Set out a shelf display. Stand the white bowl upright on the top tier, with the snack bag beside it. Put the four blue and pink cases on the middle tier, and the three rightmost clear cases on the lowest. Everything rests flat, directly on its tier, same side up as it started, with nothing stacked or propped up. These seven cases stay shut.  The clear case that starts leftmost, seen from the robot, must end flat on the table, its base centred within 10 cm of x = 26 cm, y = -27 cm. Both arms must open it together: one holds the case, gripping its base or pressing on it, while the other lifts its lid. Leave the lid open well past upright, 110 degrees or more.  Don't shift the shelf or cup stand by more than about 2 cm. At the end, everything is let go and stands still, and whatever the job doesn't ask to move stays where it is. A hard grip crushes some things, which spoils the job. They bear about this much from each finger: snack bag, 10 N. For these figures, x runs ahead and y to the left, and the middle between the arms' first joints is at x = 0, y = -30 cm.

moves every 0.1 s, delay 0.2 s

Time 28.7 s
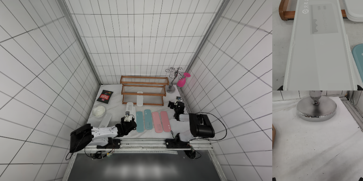C549 R610702384516541590598502482093 L486705340505553585600500494072

L501501530
L503503536
L510502538500504499490
L517498541500506497490
L520494541501506496490
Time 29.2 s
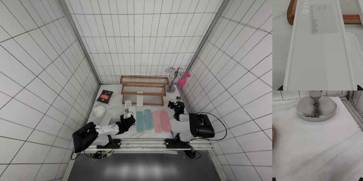C549 R610702384516541590598502482093 L482707349498554584600504500072

L523491545502506495490
L522491546503506495490
L519493544502506496490
L518494544502506496490
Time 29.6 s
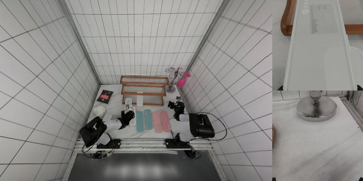C549 R610702384516541590598502482093 L483708362498555584600504500072

L519494546502506496490
L518495543502505496490
L517496544502505497490
L516498545501505497490
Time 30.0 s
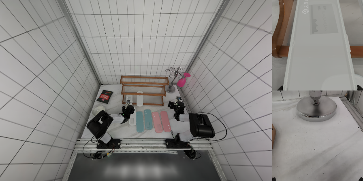C549 R610702384516541590598502482093 L484709375499555583600503499072

L515499540501505497490
L514505533500504497490
L513512526498504497490
L513519519498504497490
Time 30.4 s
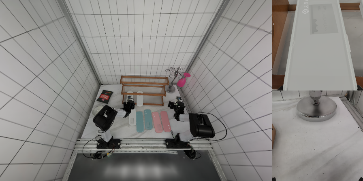C549 R610702384516541590598502482093 L485710387500556583600503499072

L511520514499504497490
L510513509500503497490
L509510505499504498490
L508508502498504499516
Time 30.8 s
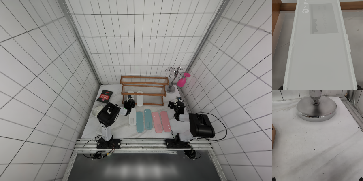C549 R610702384516541590598502482093 L486715391501556583600501498072

L508508501497503499516
L508507501497503499513
L507507501497503499500
L506499489498503499500
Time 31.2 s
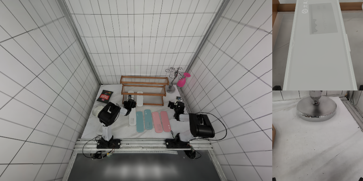C549 R610702384516541590598502482093 L486715391501556583600501498087

L506491476498503499500
L505484463498503499500
L504479458
L504480465
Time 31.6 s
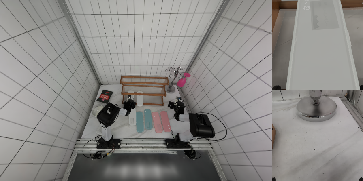C549 R610702384516541590598502482093 L486713386502557582600502496087

L503486464
L502491460496498500500
L503493457496498500500
L506497457495497500500
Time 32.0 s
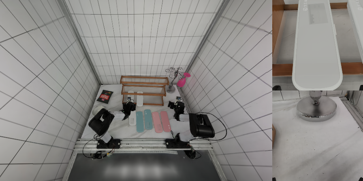C549 R610702384516541590598502482093 L488705375505556583600500494087

L508502456495496501500
L509508455493496502500
L508510454493495502500
L507509455494494502500
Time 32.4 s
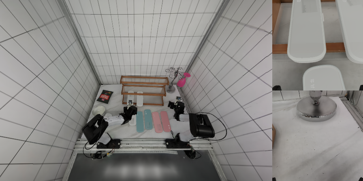C549 R610702384516541590598502482093 L493703362506557582600499493087

L507508455494493502500
L508505456495493501500
L509501459496492500500
L510499460497492500500
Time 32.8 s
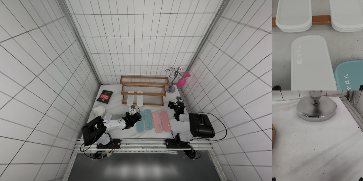C549 R610702384516541590598502482093 L498706348505563578600501493087

L509501460497492501500
L507504459496492503500
L505506459496492504500
L505505459497492504500
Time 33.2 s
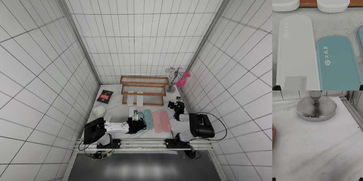C549 R610702384516541590598502482093 L506705335505565576600498495087

L504504459497492504500
L502503462498493504500
L496501473499493504500
L494501478499494505500
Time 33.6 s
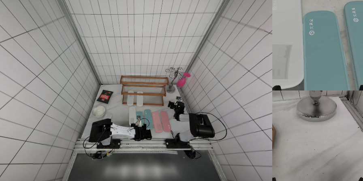C549 R610702384516541590598502482093 L512706321504569573600496498087

L494501480499495505500
L497502480499496505500
L497502481499497505500
L495503484499497506500
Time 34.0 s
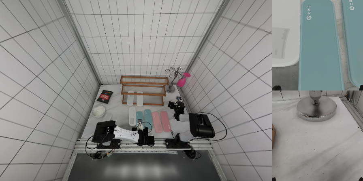C549 R610702384516541590598502482093 L514706315503569572600495501087

L494503486498497506500
L494503487498498507500
L494503487498498507500
L494503487498499507500
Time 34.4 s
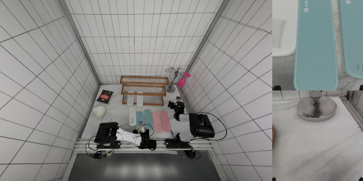C549 R610702384516541590598502482093 L516706311502570572600494503087

L494503487498499507500
L492503490499499507500
L492503493499499507500
L491503495499499507500
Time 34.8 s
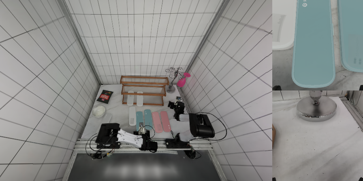C549 R610702384516541590598502482093 L517706309502570571600494503087

L491502496499499507500
L491502496499500507500
L492502496499500507500
L491503496499500507500
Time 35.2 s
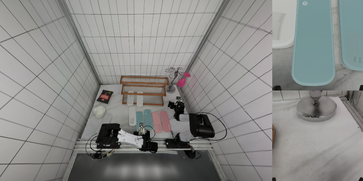C549 R610702384516541590598502482093 L517707309501570571600495504087

L492503496499500507500
L491503496499500507500
L492503496499500507500
L492502496499500507500
L491503496499500507500
L492502496499500507500
L488515501499500510500
L484527506499500513500
L485536509499500512500
L486539511499500511500
L491530512499500507500
L494522512498501505500
L495514516499501505500
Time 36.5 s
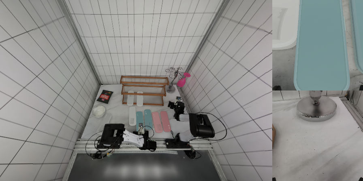C549 R610702384516541590598502482093 L514717312496570571600501505087

L494509520499502506500
L494512514499502506500
L493515507499502506500
L494516500499502506500
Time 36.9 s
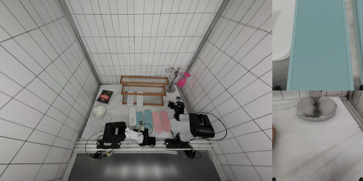C549 R610702384516541590598502482093 L514719318496571571600500506087

L493517498499502507500
L491514498499501507463
L490511498499501507463
R489501490498499500500 L490510498499500506479
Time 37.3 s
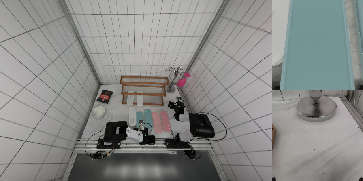C549 R610702384516541590598502482093 L515721319497570571600500504072

R479501479497499500500 L490510498499500506479
R470502469496498500500 L490510497499500506479
R479503474496500501500 L490510497499500506490
R483507474494502501500 L490499498499500506490
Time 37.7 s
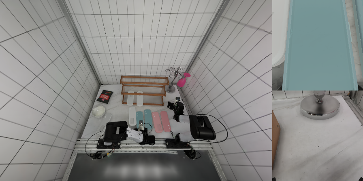C549 R604702380513542590599501486093 L515721319498570571600500503073

R481511471492502501500 L489487500500500505490
R475512464492501500500 L489476501501500505490
R483510472493502500500 L490476501501500505490
R487512471492504500500 L488472505502501504490
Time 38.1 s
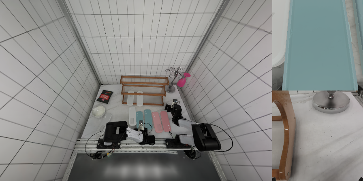C549 R595701372509544589599502490093 L515720319498570571600500503073

R485514469491504499500 L485470508502501505490
R478513463491503499500 L482466512503501505490
R487512471492503499500 L483473509503501506490
R492514470491505498500 L479475512503501507490
